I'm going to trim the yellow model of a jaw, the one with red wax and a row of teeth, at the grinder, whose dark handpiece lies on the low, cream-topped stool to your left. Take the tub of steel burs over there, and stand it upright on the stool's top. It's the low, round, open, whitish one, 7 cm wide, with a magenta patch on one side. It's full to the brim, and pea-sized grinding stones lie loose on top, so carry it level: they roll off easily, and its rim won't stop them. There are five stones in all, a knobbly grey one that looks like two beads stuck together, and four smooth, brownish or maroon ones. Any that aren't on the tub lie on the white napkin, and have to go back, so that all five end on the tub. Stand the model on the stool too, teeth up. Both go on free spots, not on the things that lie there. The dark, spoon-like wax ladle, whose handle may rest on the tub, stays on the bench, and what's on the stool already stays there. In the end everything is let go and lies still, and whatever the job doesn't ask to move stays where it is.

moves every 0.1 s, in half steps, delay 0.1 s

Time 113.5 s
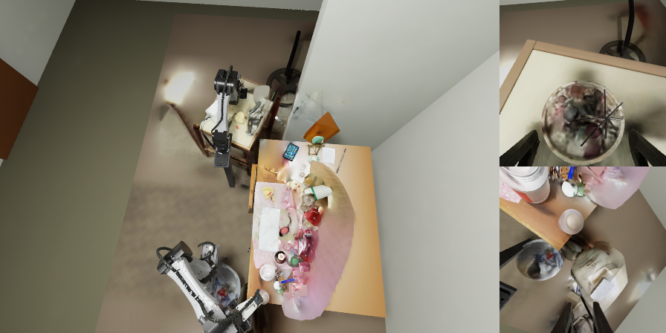C570 R495756191533594490558471424021 L481829503512563577599502483088

L484422427494498500500
L481428405486498502500
L479436399484498501500
L479450407482496501500
L479466409480496501500
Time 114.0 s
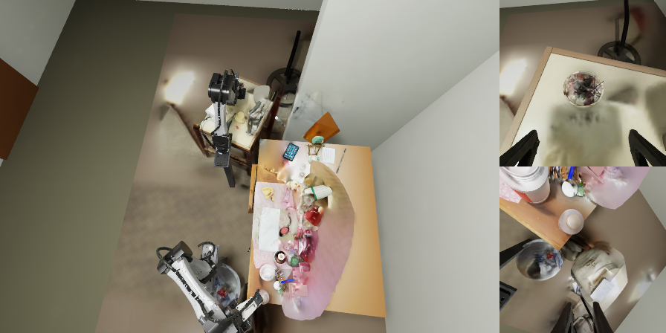C570 R495756191533594490558471424021 L479813491512564576599502483088

L482488427480496501500
L481488425480496501500
L479486421480496501500
L475476407478494501500
L480482427484496501500
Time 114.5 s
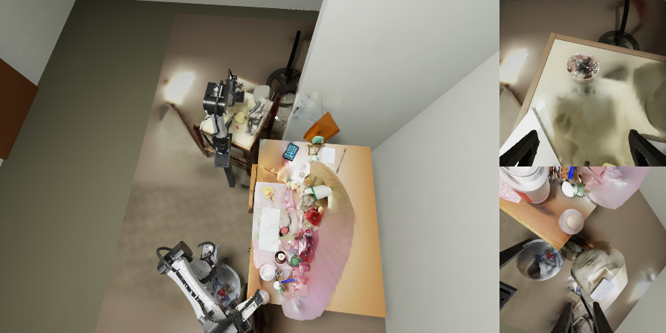C570 R495756191533594490558471424021 L477804476511570570599502483088

L483486425482496501500
L479492415476494501500
L475486401474494501500
L479488423480494501500
L479496417476494501505
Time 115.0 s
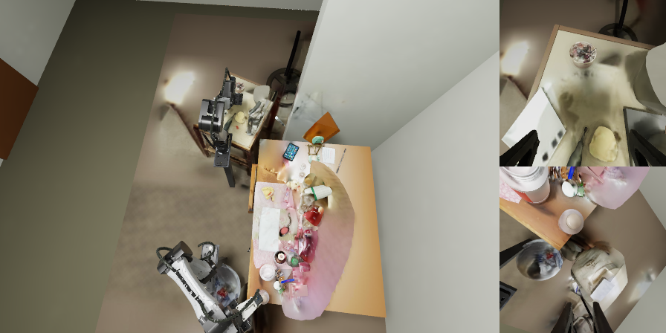C570 R495756191533594490558471424021 L475795465510574567599502483088

L477502407472494503505
L476488397472494503500
L479492419478494501500
L487496417478500503500
L497496414478506503500
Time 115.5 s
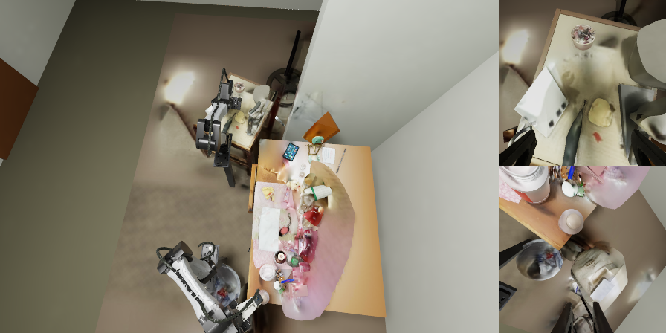C570 R495756191533594490558471424021 L472790452509579561599502484092

L505480406482512501500
L504482428486510502500
L521490427486520502500
L535498423486528504500
L541498423488532502500
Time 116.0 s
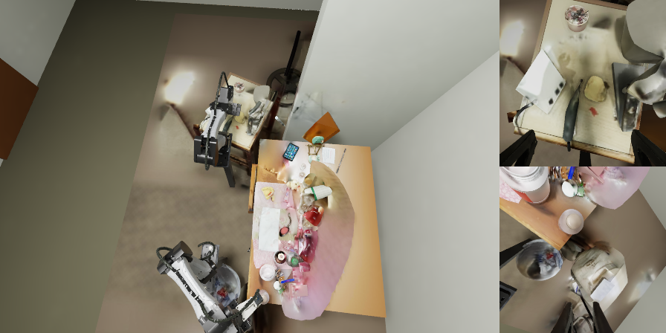C570 R495756191533594490558471424021 L472787439510582556598502480092

L545498425492536502500
L549502428492538502500
L538506443494530502500
L536510441494528502500
L538512439496528502500
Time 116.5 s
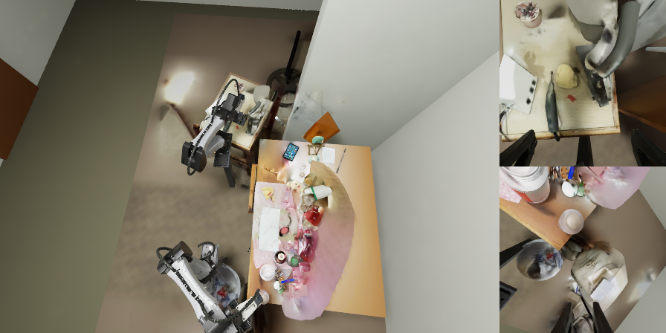C570 R495756191533594490558471424021 L484786425525584547587501451092

L534514445496524502500
L530520441496522504500
L526524439496518504500
L528522439498518504500
L526522439498516504500
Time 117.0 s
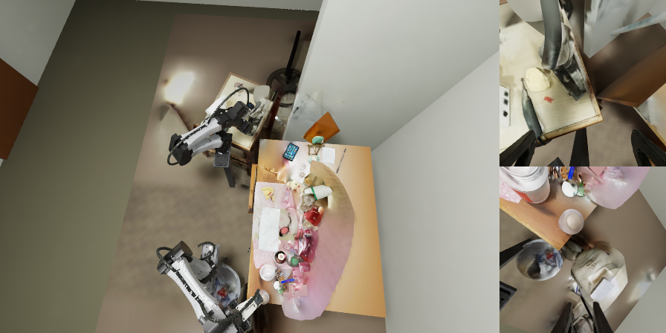C570 R495756191533594490558471424021 L495786412538584538570500429092

L522522443500510504500
L524524439500512504500
L511522464
L509518466502494504500
L513514458502494502500
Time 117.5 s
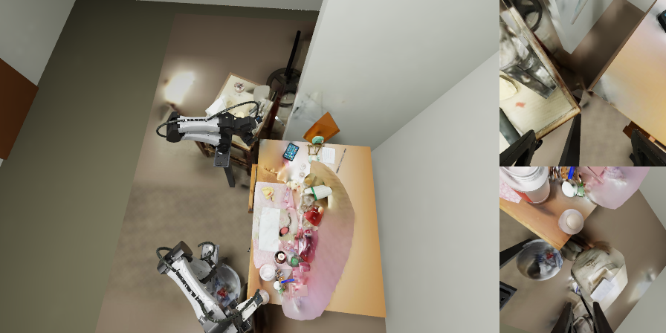C570 R495756191533594490558471424021 L502789397543586528555500416092

L524512439502502502500
L519506463502494498500
L521494463502486494500
L526482453500486490500
L526480431500490492500
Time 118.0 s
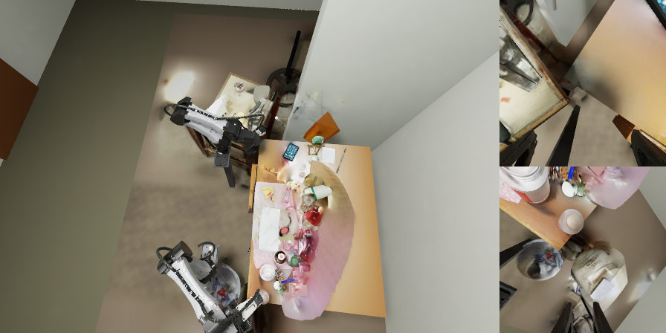C570 R495756191533594490558471424021 L505793385539589524548502412092

L520484455500486492500
L516484457498482494500
L514484450498482496500
L514480432498486498500
L510484454500486498500
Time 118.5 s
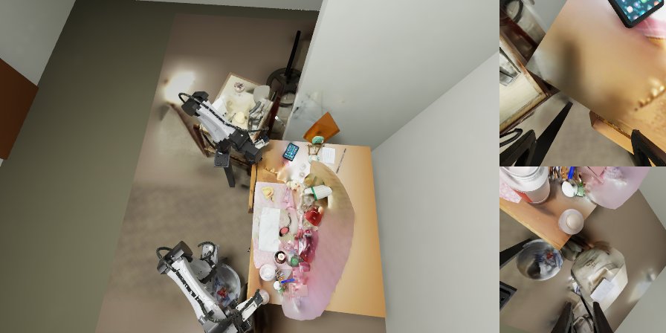C570 R495756191533594490558471424021 L508791369539590521547501412092

L505490460502484500500
L504486454502484500500
L506486434502488502500
L506488456502490500500
L501490460504488502500
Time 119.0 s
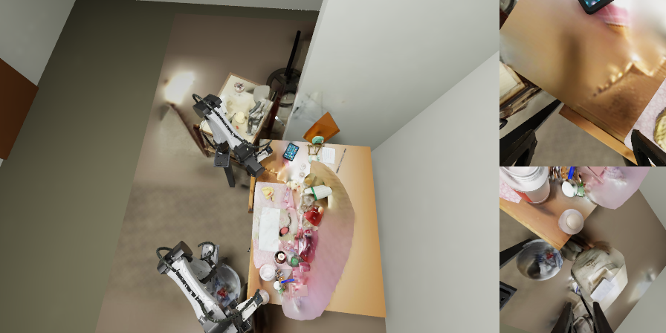C570 R495756191533594490558471424021 L511790354536591520549500413092

L500490454504490504500
L502490434504492506500
L500494456504492506500
L495494460504492508500
L494494456504492510500
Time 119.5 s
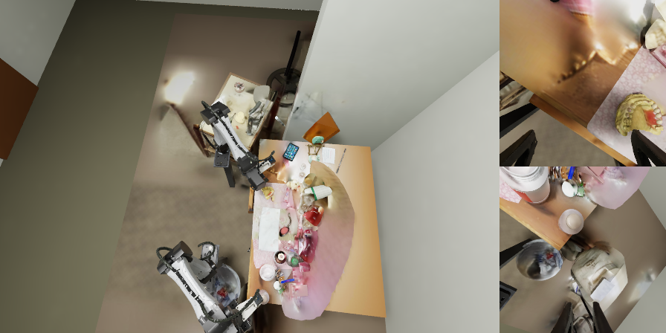C570 R495756191533594490558471424021 L513788340535592518551498414092

L496494438504494510500
L494496456504494508500
L491498466506494510500
L491498476508494510500
L493498472508494510500
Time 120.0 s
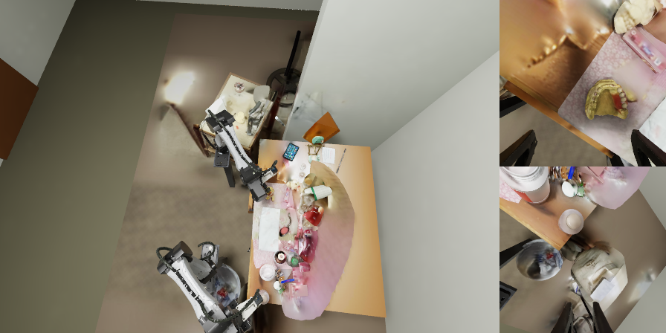C570 R495756191533594490558471424021 L515787327532593516552497414092

L491500478508496508500
L490500488510496508500
L490500496510496508500
L490500500510496508500
L490502502510496506500
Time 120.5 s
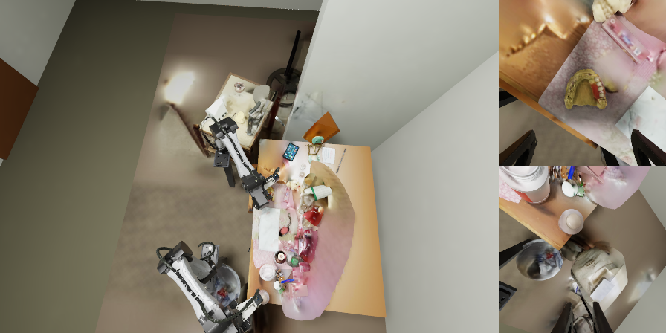C570 R495756191533594490558471424021 L516786319530594515552497415092

L488502502510496506500
L490502502510496506500
L490502502510496506500
L490502508510496506500
L490504514510498506500
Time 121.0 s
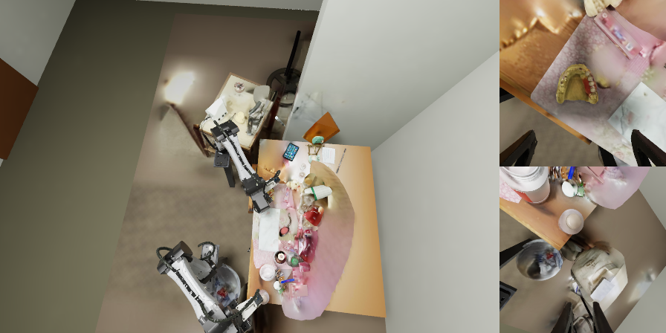C570 R495756191533594490558471424021 L516786315529595514553497415092

L489504520512498506500
L489504520512498504500
L489504520512498504500
L491504520510498504500
L493502516510498504500
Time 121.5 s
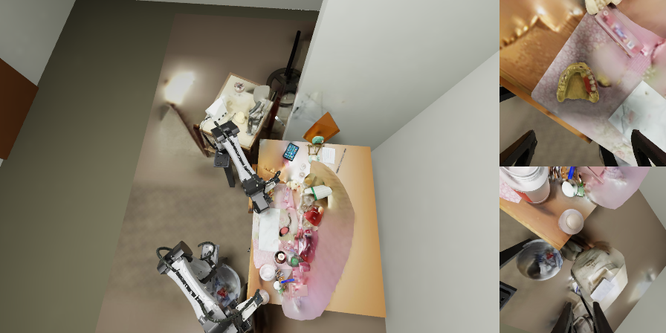C570 R495756191533594490558471424021 L515786315528595516553499415092

L496500512506498502500
L498500508
L500500504
hold
hold
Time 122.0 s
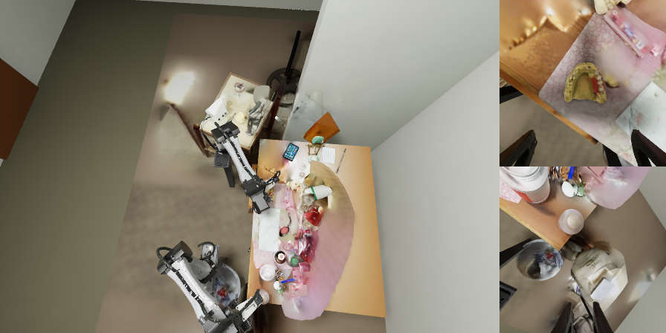C570 R495756191533594490558471424021 L514786317526595519554502416092

hold
L506512502
L512522504
L524548511500502500495
L531570515500504500495
L534572513500506498494
L532562505498506498500
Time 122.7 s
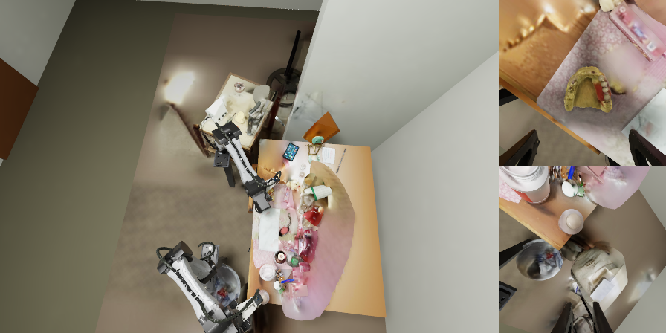C570 R495756191533594490558471424021 L515791318525595520554503416088

L526546495494506496500
L524542495494504496500
L522540501
L520540503
L516528501498502498495
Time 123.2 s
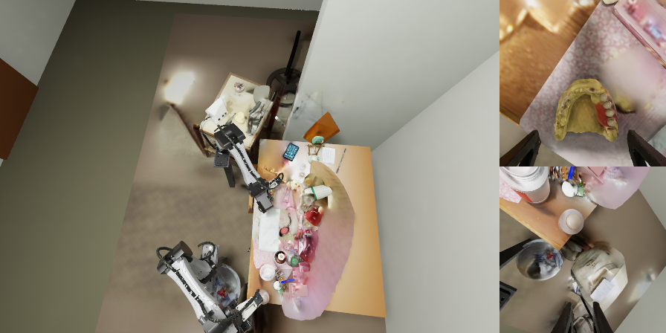C570 R495756191533594490558471424021 L519801320526595519553503415085

L512518500498502498495
L510510500498502498490
L508510502500502498490
L506510504500502498490
L506508504500502500490
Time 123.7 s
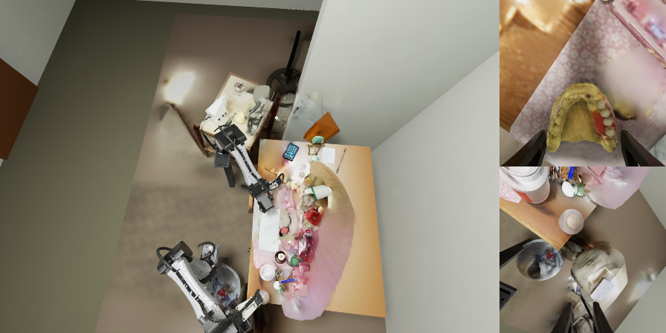C570 R495756191533594490558471424021 L520803319526595518552502415071

L506508504500502500490
L506504502500502500490
L502504502500500500490
L500502502502500500490
L500500502502500500490
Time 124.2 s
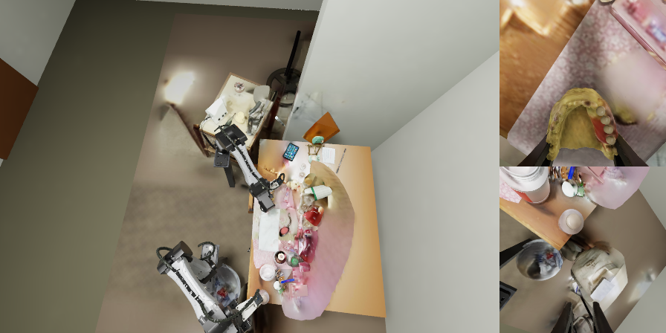C570 R495756191533594490558471424021 L521804320527595518552502414053

L500500500500500500490
L500500500500500500495
L500500500500500500495
L498492502500500500495
L498484504500500500505
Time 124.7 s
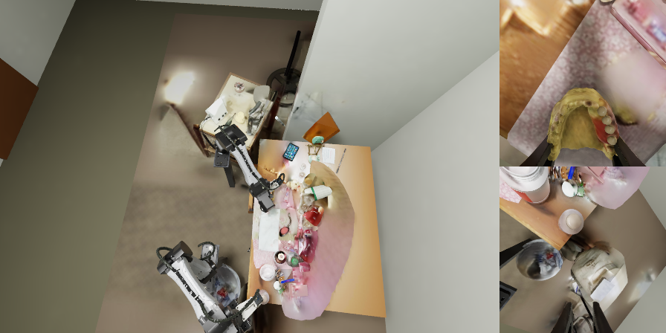C570 R495756191533594490558471424021 L521804320527595518552502414051

L498466508
L496446514
L496440514
L498434510
L504442500494500496500
L504452496494500496500
L504462496494500496500
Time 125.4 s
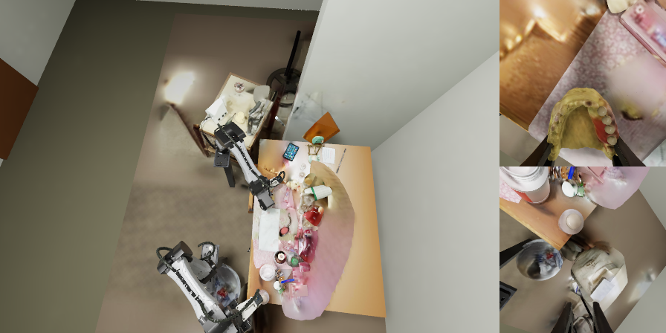C570 R495756191533594490558471424021 L519800322525595521551505414051

L504464494494500496500
L506464494494500494500
L506464492492500494500
L506468492492500494500
L504478494496500496500
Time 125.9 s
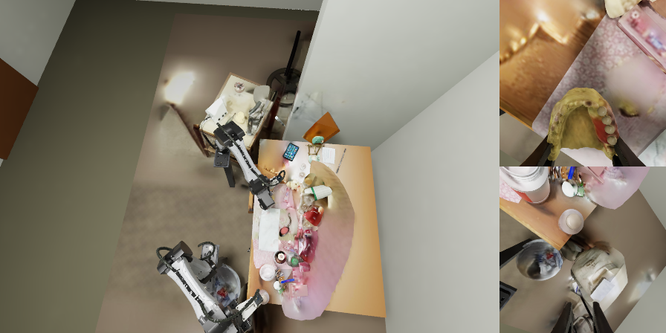C570 R495756191533594490558471424021 L520798322525595520551505414051

L502492498
hold
L500504502
L500504502
L500504500
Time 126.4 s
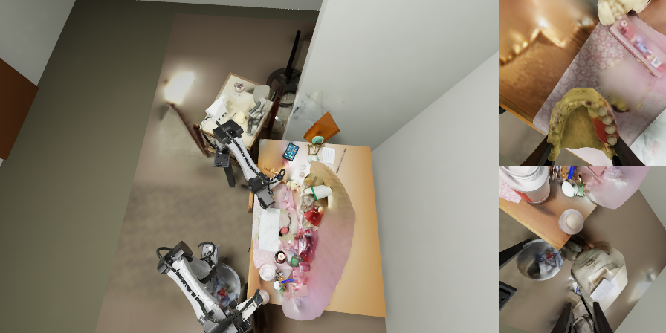C570 R495756191533594490558471424021 L520795322527595518551502414051

L500504500
L500504500
L500504500
L500504500
L500504500
L498504500
L498504500
L500504500
L500504500
L500504500
L500504500
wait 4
L498500514
L493500530
L488500558500500496500
L485490580500500494500
L487480580498500490500
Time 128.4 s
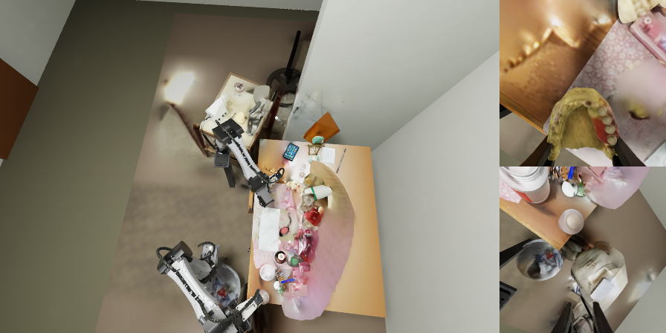C570 R495756191533594490558471424021 L518797328525594522552506415051

L491476578496502488500
L491484580498502488500
L489488586498504490500
L494488560498504490500
L494488558498504490500
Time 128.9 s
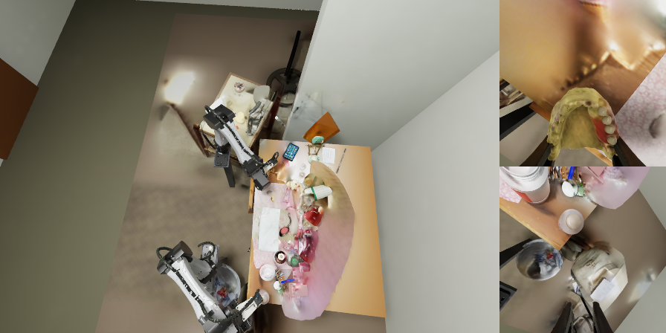C570 R495756191533594490558471424021 L515795345529593523553504415051

L494492562500504490500
L487494582500504492500
L492492564500504492500
L492490560500506492500
L492494564502506492500
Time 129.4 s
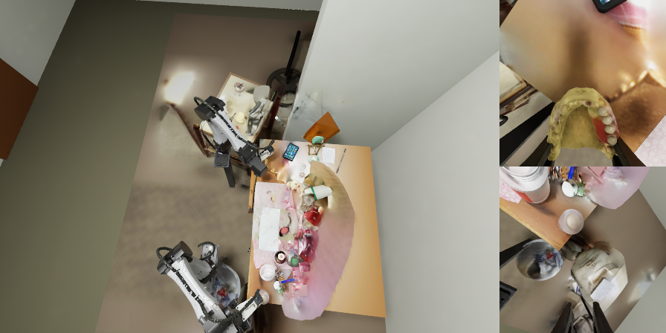C570 R495756191533594490558471424021 L512794359532592523553503415051

L485496582502504492500
L490496564502504492500
L490496560502506492500
L488498568504508494500
L483498583504506494500
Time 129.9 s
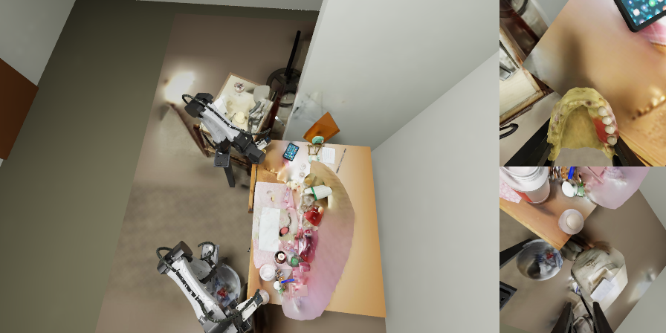C570 R495756191533594490558471424021 L510793373535590525554502416051

L488498558502508494500
L482498551502508498500
L476502553502508500500
L470502571500500500500
L476502547
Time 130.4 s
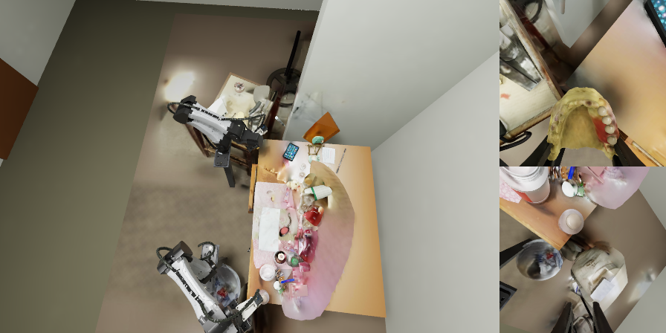C570 R495756191533594490558471424021 L506792389538588530559502419051

L475500541498504502500
L473500541498502502500
L466498559496494500500
L475500537
L477498533496500498500
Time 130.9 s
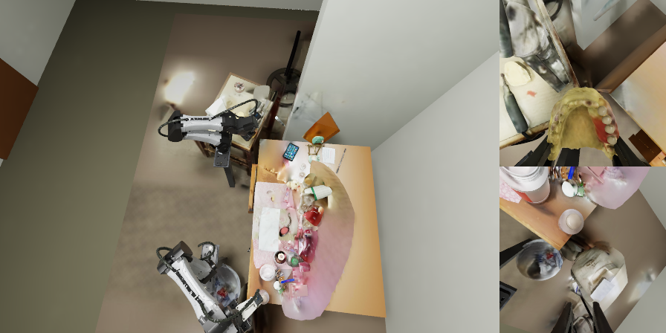C570 R495756191533594490558471424021 L499789404533587536569503428051

L477496533496498498500
L468492551496486494500
L466488557498482492500
L470484555498482490500
L484480545500490488500
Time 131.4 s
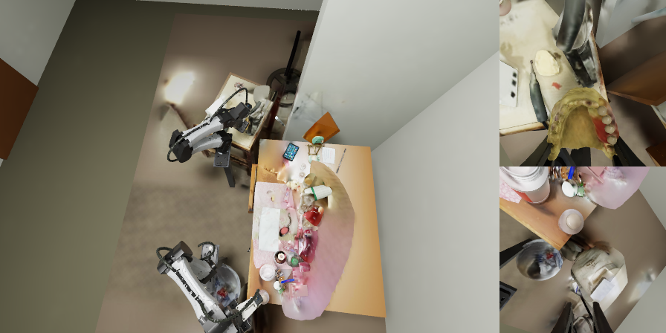C570 R495756191533594490558471424021 L489790414524589540580505441051

L484476551504488486500
L482472559507482484500
L492472556511486484500
L492472564513484484500
L487472574515480484500
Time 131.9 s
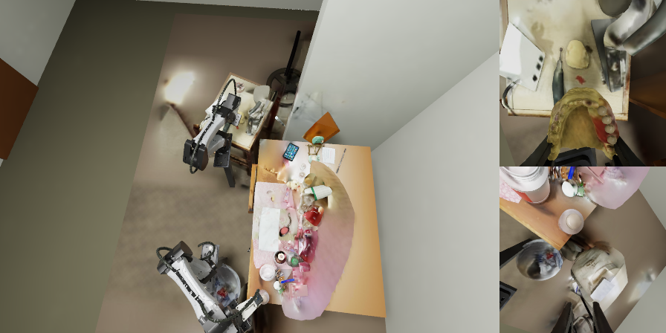C570 R495756191533594490558471424021 L477790423512591540592505461051

L490470570517480485500
L493478582518482487500
L497486590518484489500
L492492602516480489500
L500502608516484489500
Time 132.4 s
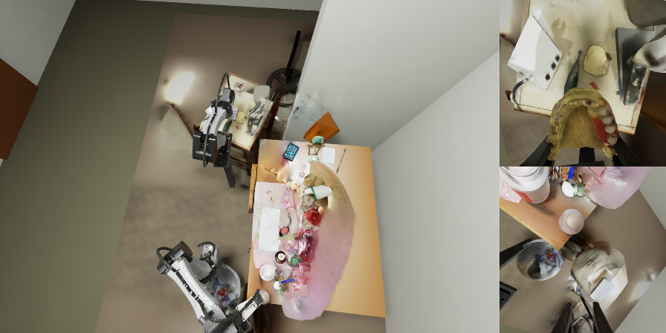C570 R495756191533594490558471424021 L471792430505592539597504477051

L512506614520490489500
L520512619522494489500
L521496601524496489500
L525500599524498489500
L529506601520500491500
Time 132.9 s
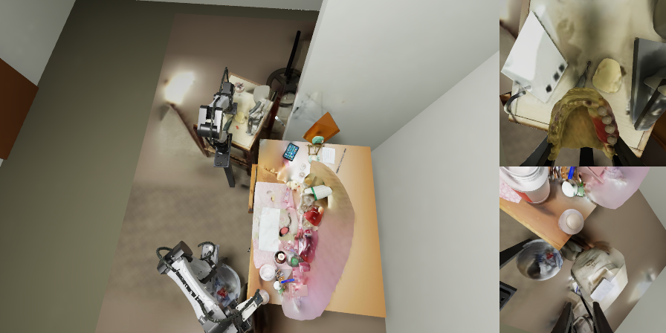C570 R495756191533594490558471424021 L470802444501595533599504484051

L530522607516502491500
L527512589516502491500
L527510589518502491500
L531514593516504491500
L535528601512504492500
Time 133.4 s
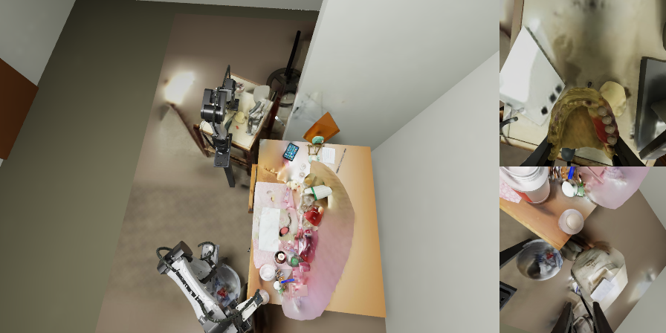C570 R495756191533594490558471424021 L472810455501595530599504485051

L531518581512504490500
L533520579514506490500
L533524581514506490500
L537540589512506492500
L534528571512506492500
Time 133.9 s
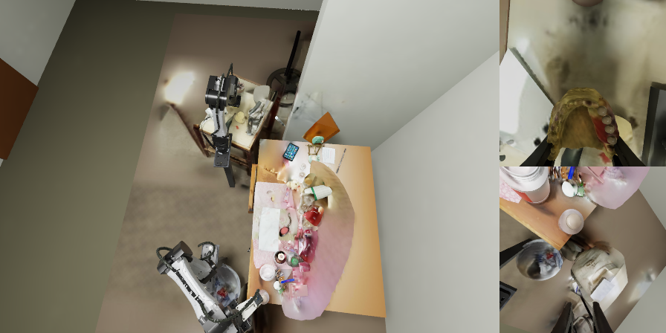C570 R495756191533594490558471424021 L474820466501596528599504484051

L532524563514506490500
L526520557516504491500
L526526557516504493500
L526524551516504493500
L524516547516504493500
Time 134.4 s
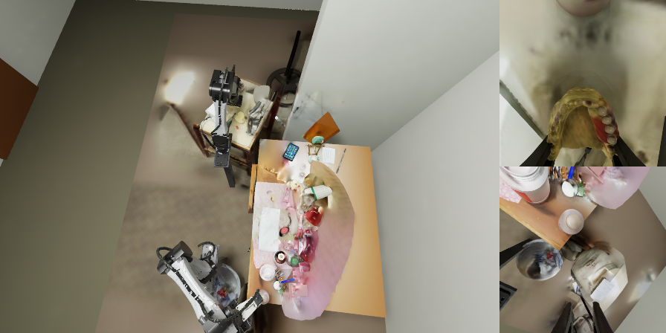C570 R495756191533594490558471424021 L476829473501596528599504483051

L524506547516504493500
L522502545516504493500
L521502541514504492500
L521504535514504492500
L521504533514504492500
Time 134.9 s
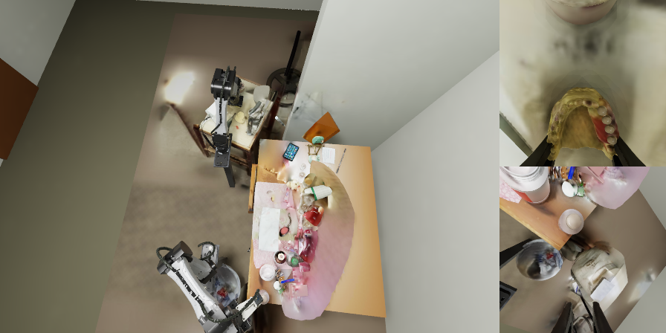C570 R495756191533594490558471424021 L477834476501596530598504483051

L521504533514504492500
L521498531512504492500
L519494529512504492500
L519488529512504492500
L519488527512504492500
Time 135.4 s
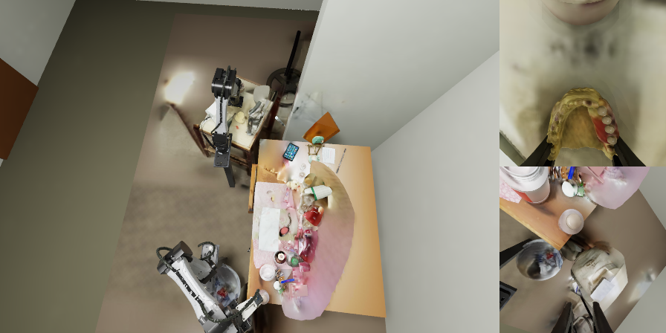C570 R495756191533594490558471424021 L477836477501595530598504483051

L519490525510504494500
L519490525510504494500
L517490521510504494500
L514494512506502494500
L508498504
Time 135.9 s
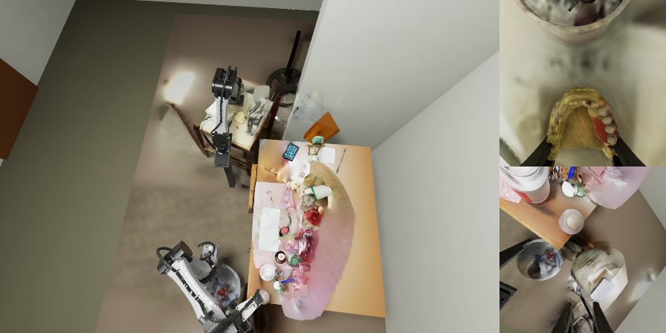C570 R495756191533594490558471424021 L478835480502594534598504483051

L506500500
L504500498
L502502496
hold
hold
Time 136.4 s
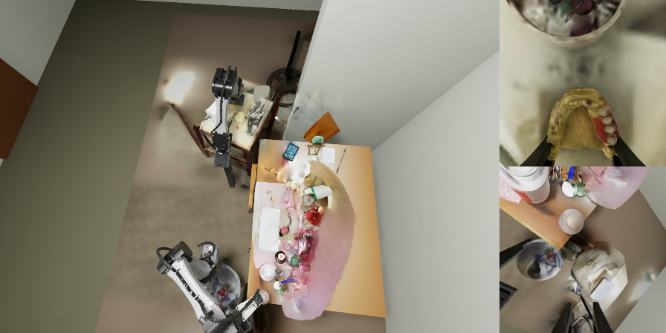C570 R495756191533594490558471424021 L479834481504593536598503482051

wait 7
L498504498
L498506498
L498508498
L498510498
L500508502
L500508502
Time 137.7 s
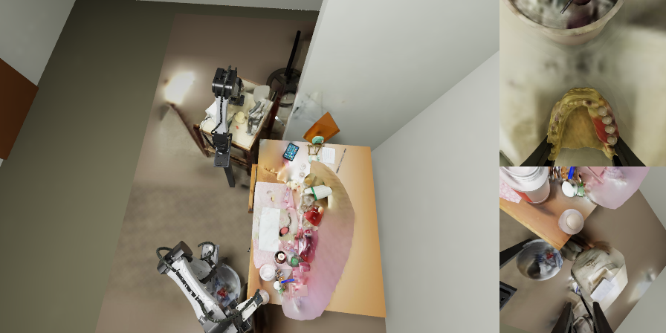C570 R495756191533594490558471424021 L479836480504594535598502482051

L500508502
L500508502
L500510500
L498512498
L500500500
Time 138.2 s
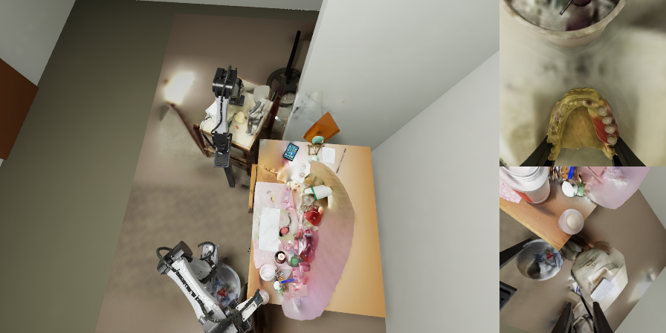C570 R495756191533594490558471424021 L479836481504593536598502482051

L500500500500500500500
hold
hold
L500500500500500500529
L500500498500500500529
L500500498500500500517
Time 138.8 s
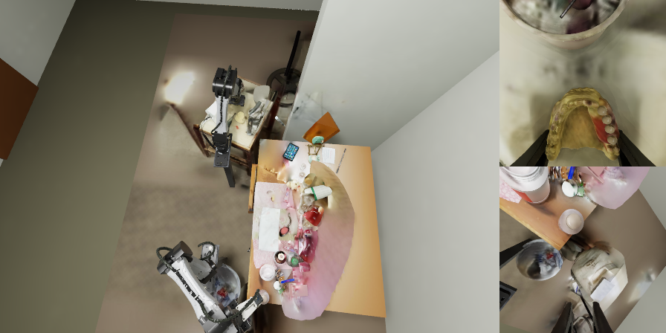C570 R495756191533594490558471424021 L479836481504593536598502482070

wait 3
L498488496
L498474494
L498452492
L498430492
L498408496
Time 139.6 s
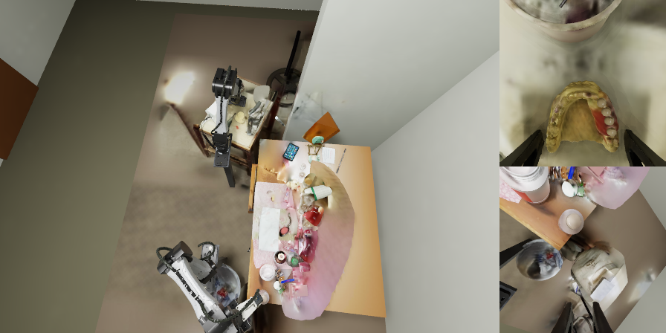C570 R495756191533594490558471424021 L479835480504594535598502482079

L498402492
L497394484
L497386480
L497400484
L498416492
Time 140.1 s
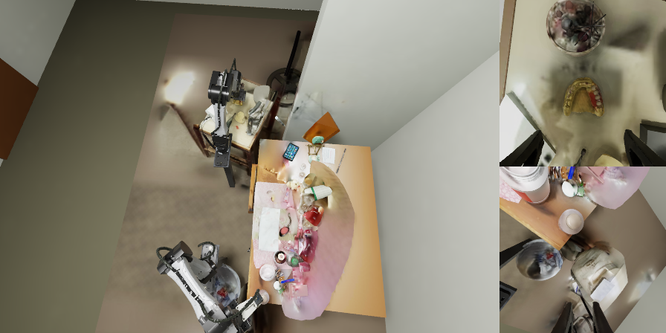C570 R495756191533594490558471424021 L479818479505593537598502482079

L498450492
L496474490494500502500
L498480494
L500478502
L500476506
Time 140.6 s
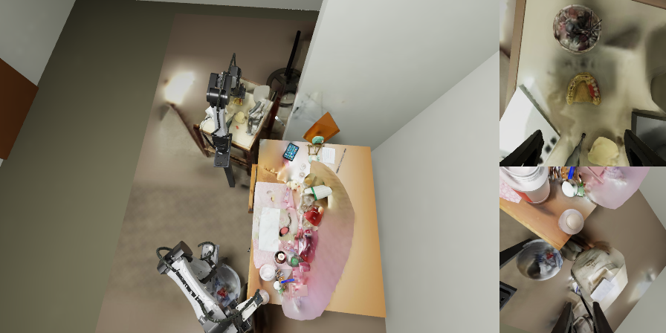C570 R495756191533594490558471424021 L479811478504594535598502482079

L502474510
L502476510
L500480508
L500490502
hold
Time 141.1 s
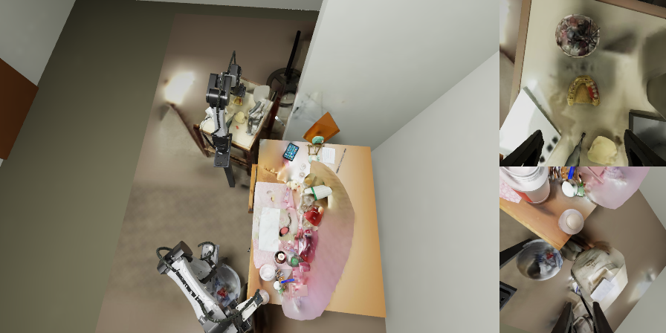C570 R495756191533594490558471424021 L479808479504593536598502482079

hold
hold
hold
hold
hold
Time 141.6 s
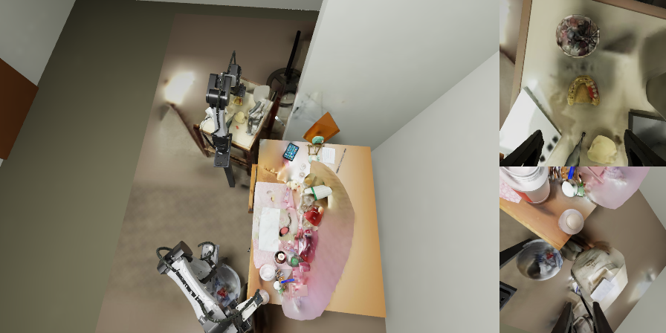C570 R495756191533594490558471424021 L479808479504593536598502482079

hold
hold
hold
hold
hold
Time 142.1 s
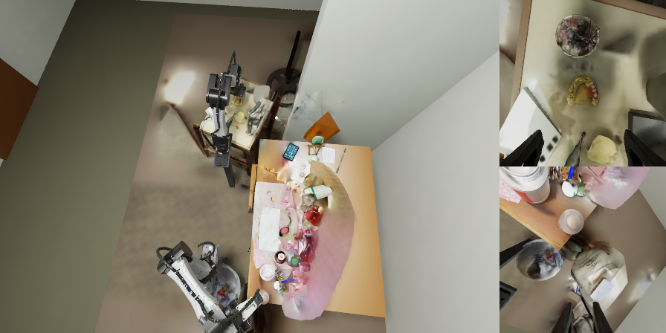C570 R495756191533594490558471424021 L479808479504593536598502482079

hold
hold
hold
